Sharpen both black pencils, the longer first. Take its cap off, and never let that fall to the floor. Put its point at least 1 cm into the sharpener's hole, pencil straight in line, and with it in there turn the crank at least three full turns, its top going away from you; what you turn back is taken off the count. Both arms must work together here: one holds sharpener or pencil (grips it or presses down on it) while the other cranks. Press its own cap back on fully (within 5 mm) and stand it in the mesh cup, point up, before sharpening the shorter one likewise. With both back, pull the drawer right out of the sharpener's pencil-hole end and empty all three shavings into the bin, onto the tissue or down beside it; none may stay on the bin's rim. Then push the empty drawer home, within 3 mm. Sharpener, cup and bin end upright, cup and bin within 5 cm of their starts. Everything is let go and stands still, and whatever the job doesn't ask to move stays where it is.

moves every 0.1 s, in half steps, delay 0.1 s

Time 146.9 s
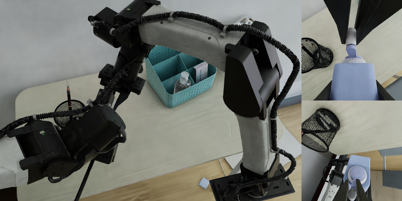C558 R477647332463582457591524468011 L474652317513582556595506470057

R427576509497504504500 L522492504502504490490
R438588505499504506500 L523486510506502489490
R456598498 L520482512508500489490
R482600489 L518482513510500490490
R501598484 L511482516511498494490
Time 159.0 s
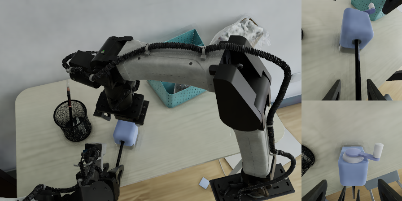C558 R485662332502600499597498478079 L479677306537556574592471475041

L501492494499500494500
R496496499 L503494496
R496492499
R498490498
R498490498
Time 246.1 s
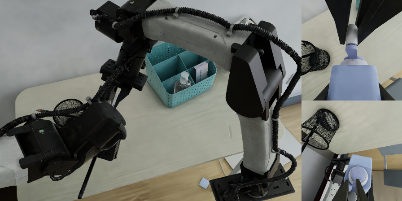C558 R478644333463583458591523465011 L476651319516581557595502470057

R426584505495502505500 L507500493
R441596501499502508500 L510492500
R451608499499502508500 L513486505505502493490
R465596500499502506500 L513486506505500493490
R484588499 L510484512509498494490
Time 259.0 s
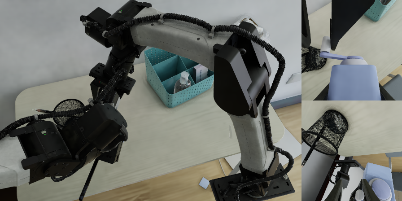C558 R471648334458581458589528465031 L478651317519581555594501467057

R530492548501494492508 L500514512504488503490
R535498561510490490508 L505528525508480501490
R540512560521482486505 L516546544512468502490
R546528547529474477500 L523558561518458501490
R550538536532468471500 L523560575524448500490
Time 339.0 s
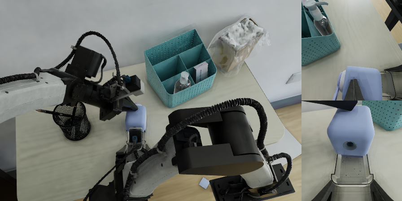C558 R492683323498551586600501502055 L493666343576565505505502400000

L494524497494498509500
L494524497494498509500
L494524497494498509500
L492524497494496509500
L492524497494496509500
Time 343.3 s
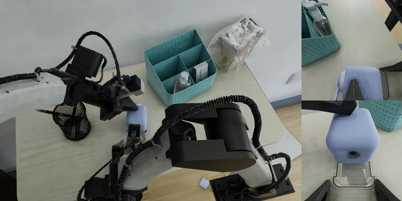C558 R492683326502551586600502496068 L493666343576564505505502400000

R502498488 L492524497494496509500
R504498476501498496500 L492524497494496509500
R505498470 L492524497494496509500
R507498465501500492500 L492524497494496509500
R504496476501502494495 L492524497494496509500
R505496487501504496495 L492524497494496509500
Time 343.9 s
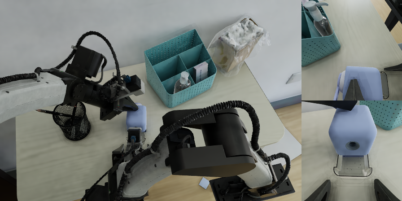C558 R492683323501550587600500498067 L493666343576564505505502400000

R507494493500504498491 L492524497494496509500
R505496495498504498491 L492524497494496509500
R501496494498502498491 L492524497494496509500
R501496494498502498491 L492524497494496509500
R501498494498502498491 L492524497494496509500
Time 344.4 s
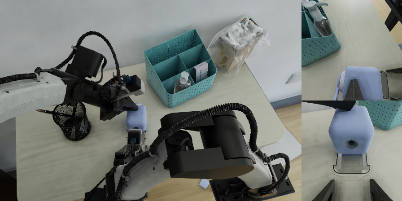C558 R492682322503550587600500497052 L493666343576564505505502400000

R503502496498502498491 L492526497494496509500
R503504496498500498491 L492524497494496509500
R502504498498500500491 L492524497494496509500
R500502498498500500491 L491524496494496509500
R500502498498500500491 L492524497494496509500
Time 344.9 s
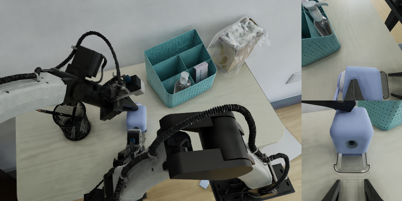C558 R492682322503549587600499497035 L493666343576564505505502400000

R500502498498500500491 L492524497494496509500
R500502498498500500494 L491524496494496509500
L492524497494496509500
L492524497494496509500
L492524497494496509500
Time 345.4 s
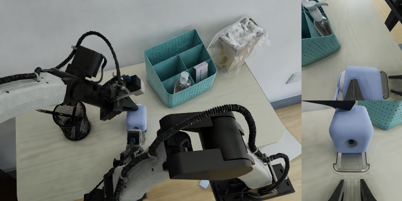C558 R492682321504550587600499497024 L493666343576564505505502400000

L492524497494496509500
L492524497494496509500
L492524497494496509500
R500500510 L492524497494496509500
R500500520 L491524496494496509500
R500500531 L492524497494496509500
R501500537 L492524497494496509500
R502498543 L492524497494496509500
R498494542501500506500 L492524497494496509500
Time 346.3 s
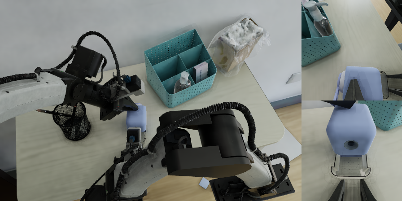C558 R493684324505551586600496497024 L493666343576564505505502400000

R493488537502498509500 L492524497494496509500
R494488533502500509500 L492524497494496509500
R492488531502500509500 L492524497494496509500
R495488530501500508500 L492524497494496509500
R497488528501500508500 L492526497494496509500
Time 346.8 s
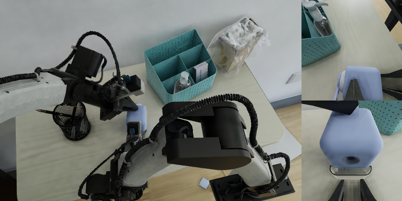C558 R493684329505550586600495497024 L493666343576564505505502400000

R497488528501500508500 L492524497494496509500
R496488522500500510500 L492524497494496509500
R495488515500500510500 L492524497494496509500
R495488513500502510500 L492524497494496509500
R495488513500502510500 L492524497494496509500
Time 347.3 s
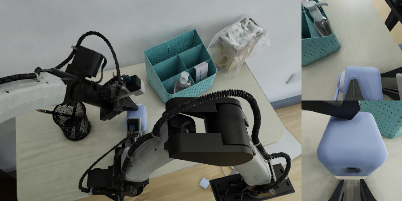C558 R493684331504550586600495498024 L493666343576564505505502400000

R496486497500502510526 L491524496494496509500
R495484481500502510526 L492524497494496509500
R496476465501502508540 L491526496494496509500
R497468453501502506530 L492524497494496509500
R492444446501502506517 L492504497494496509500
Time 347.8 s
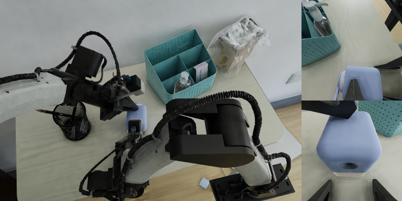C558 R493683329504550586600496498070 L493666343576564505505502400000

R497428449501504506500 L492484497494496509500
R505424460501506504500 L487462495494496509540
R510426469501506504500 L482440497495496507540
R511446484 L474420499499498504540
R512464492 L471406505506498501521
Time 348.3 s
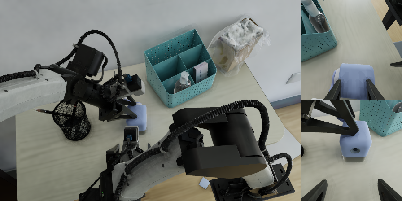C558 R491674320502550586600498498079 L492665341573568501505496400043

R509476498 L470396509511498496513
R503478496 L477388516516500491500
R501480496 L496380524523504484500
R499480496 L507372528528506479500
R497482495 L509374528529506477500
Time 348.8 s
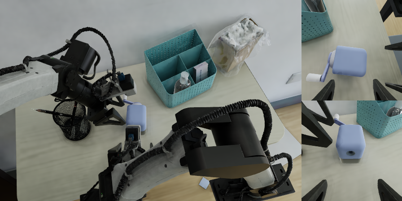C558 R493672320504550587600497497079 L484664339565576496509487401060

R496488497 L509378526529504477500
R498494498 L509378528531504475500
L511378528531504475500
L511378530531504475500
L513380531531504473500
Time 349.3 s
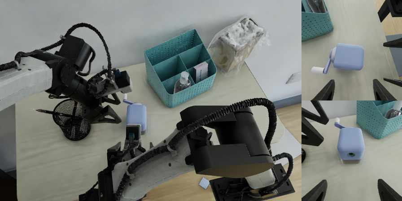C558 R492670319504550587600499496079 L481661338565576496509487401060

L517384530531506473500
L520388526531506473500
L524390527531506473500
L524392527531504473500
L525392529531504473500
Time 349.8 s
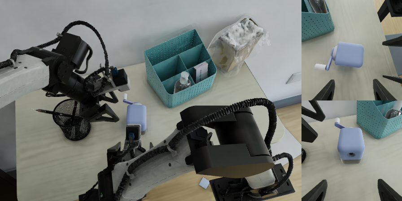C558 R492670319503550587600499496079 L480659338564576496509487401060

L525392529531504473500
L524400527527504474500
L519426516520504479500
L515458509511504486500
L509486504505504493500
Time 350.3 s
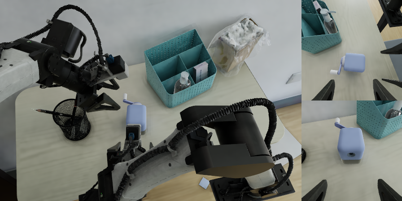C558 R492670319503550587600499496079 L482648341570571503507497400060

L505498505
L503500505
L501502504
L501504504
L500504502
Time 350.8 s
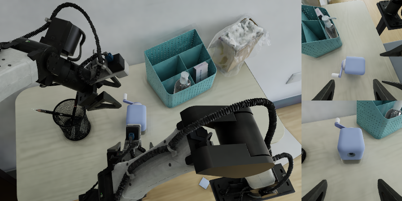C558 R492670319503550587600499496079 L483646341573569503506499400060

L500504502
L500506500
L500506500
L500506500
L500506500
L500506500
L500506500
L500506500
L500506500
L498506500
L500506500
L500506500
L500504500
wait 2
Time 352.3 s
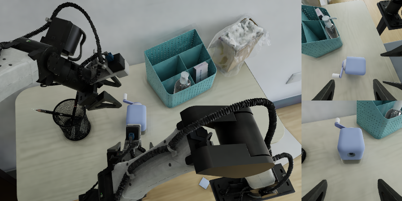C558 R492670319503550587600499496079 L483646342573569503506499400060

done
